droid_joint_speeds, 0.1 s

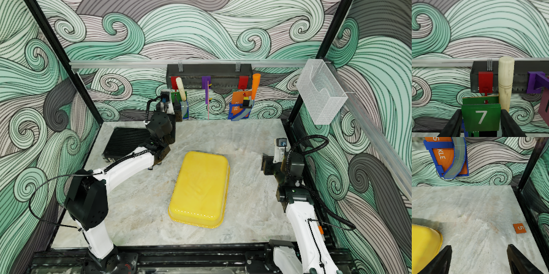R joints -6 55 40 -10 -5 -4, 339 -324 233, 91 0 -42, 1 -100 1, 62. L joints -33 104 84 31 -36 7, 512 86 380, 99 4 13, 5 -100 -3, 42. Camera -126 -55 908, 64 0 -77, -1 -100 0

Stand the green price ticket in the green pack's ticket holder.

[0.00, 0.00, 0.00, 0.00, 0.00, 0.00, 0.31, 0.02, 0.00, 0.03, -0.06, 0.03, -0.03, 1.00]
